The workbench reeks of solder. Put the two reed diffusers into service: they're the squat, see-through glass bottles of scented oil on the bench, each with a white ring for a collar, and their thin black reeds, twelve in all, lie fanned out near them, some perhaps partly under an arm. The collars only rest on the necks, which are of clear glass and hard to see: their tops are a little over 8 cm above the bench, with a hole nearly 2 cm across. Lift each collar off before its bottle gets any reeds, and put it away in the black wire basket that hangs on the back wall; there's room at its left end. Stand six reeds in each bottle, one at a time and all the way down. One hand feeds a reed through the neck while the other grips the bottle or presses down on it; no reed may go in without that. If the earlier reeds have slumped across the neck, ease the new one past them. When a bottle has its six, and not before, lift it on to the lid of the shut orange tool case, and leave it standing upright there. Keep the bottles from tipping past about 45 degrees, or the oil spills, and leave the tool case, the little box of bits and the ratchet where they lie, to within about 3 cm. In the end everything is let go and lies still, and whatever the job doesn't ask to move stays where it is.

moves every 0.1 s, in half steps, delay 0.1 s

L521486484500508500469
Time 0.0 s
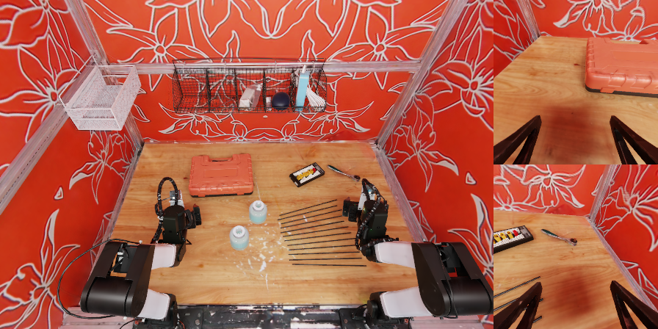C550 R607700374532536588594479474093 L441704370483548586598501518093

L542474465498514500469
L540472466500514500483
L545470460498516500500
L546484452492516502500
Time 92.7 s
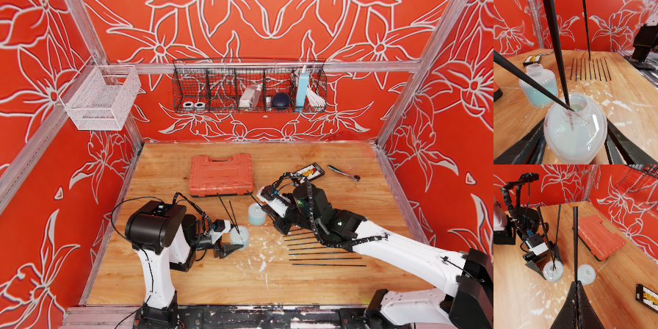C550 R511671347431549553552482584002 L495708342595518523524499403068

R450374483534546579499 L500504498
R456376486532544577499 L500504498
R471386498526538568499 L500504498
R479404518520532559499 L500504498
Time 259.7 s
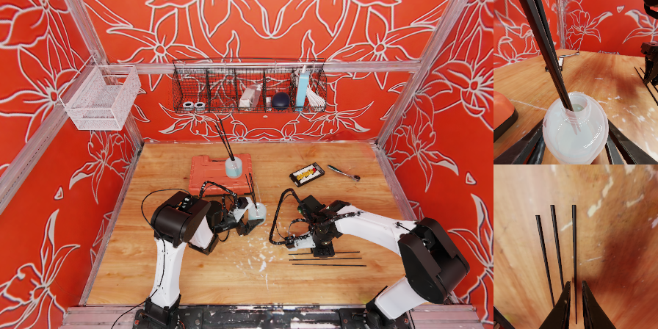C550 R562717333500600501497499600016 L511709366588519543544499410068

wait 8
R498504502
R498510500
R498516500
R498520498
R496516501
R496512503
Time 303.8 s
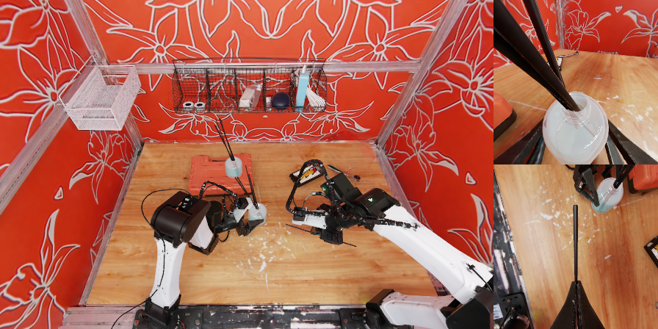C550 R552682335463591519519487597002 L511709366589519542543499410068

R439392551523518563499 L496502503
R438390555525520564499 L496502503
R434392558525520566499 L496502503
R434396560525520566499 L496502503
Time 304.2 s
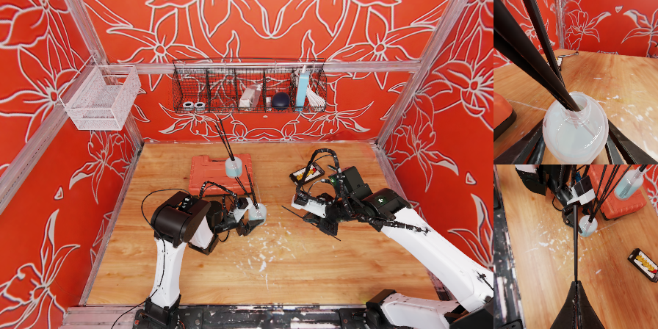C550 R544672341445578530531486594002 L511709366589519542543499410068

R434410560525518566499 L496502503
R432416560525518566499 L496502503
R429416561527518566499 L497502505
R424410560530518568499 L496502503
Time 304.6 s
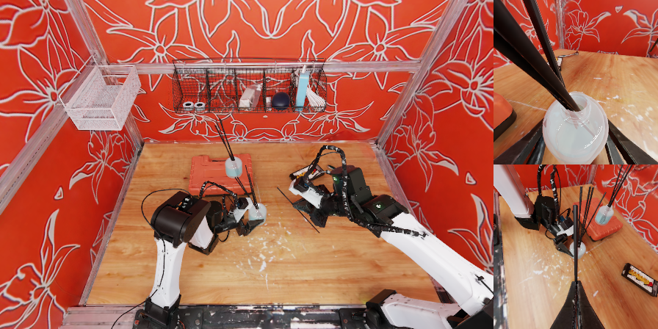C550 R536667349432560542544488589002 L511709366589519542543499410068

R422410558532518569499 L496502503
R427416563532520569499 L496502503
R433424564532524569499 L496502503
R438420565534526571499 L496502503
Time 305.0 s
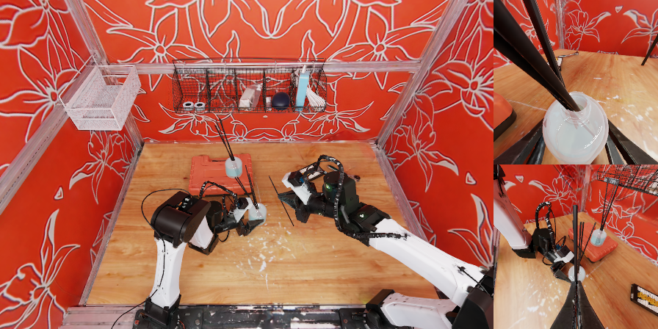C550 R524665355423538551552493585002 L511709366589519542543499410068

R447422560532522559499 L496502503
R458422553528518547499 L496502503
R470424545524514538499 L497502505
R478432535521510533499 L497502505
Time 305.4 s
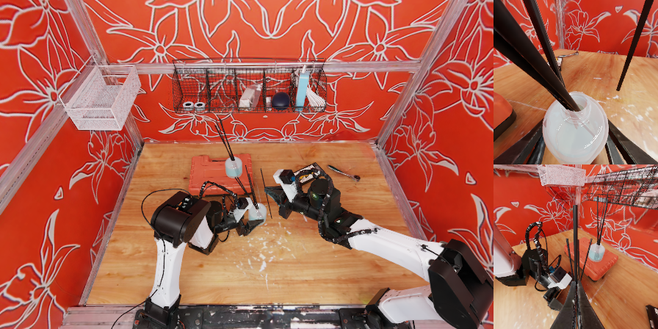C550 R514666362421520559559498580002 L511709366589519542543499410068

R481438528520508527499 L497502505
R482442524517506523499 L497502505
R484442522516506521499 L497502505
R484442520514506522499 L496502503
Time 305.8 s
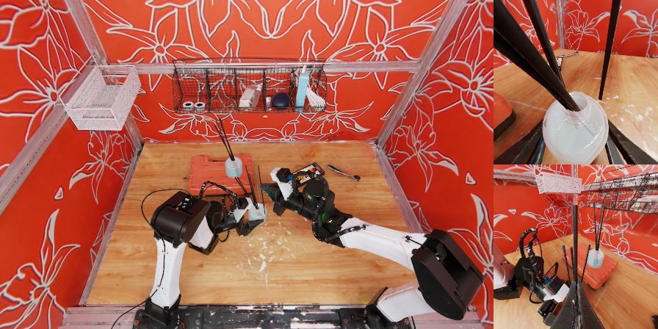C550 R511666365422514561561499579002 L511709366589519542543499410068

R484442522514506522499 L496502503
R484444522514504520499 L497502505
R489444518514504518499 L496502503
R494446513511504516499 L497502505
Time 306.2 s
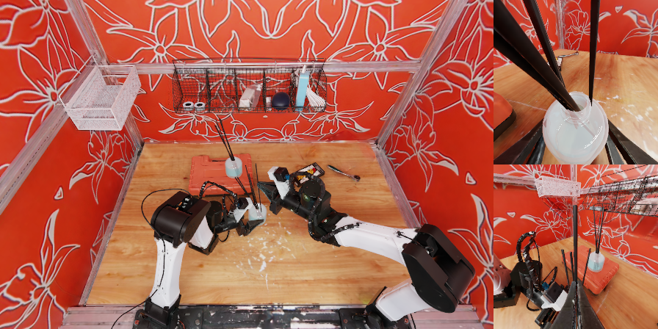C550 R509666367422511562562499578002 L511709366589519542543499410068

R496446511513504516499 L497502505
R496446511513504516499 L497502505
R496446511513504516499 L496502503
R496446511513504516499 L497502505
R496446511513504514499 L496502503
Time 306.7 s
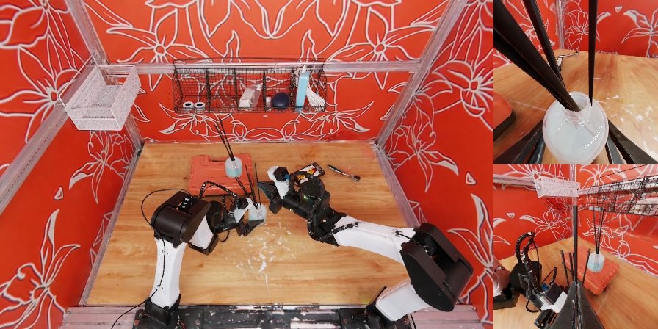C550 R509666367422511562563500578002 L511709366589519542543499410068

R498448509513502514499 L496502503
R499450504513502514499 L497502505
R500466500508500509499 L496502503
R502490498 L496502503
